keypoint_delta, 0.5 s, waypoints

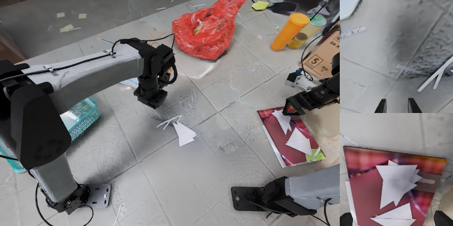R 481 468 237, 1 100 -1, 95 0 30, 92. L -66 483 261, -1 100 -2, 87 0 -49, 26. Camera 558, 0 90 43, 100 0 0

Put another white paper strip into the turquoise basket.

R500500500496500499504500501 L521501450484499491518500514
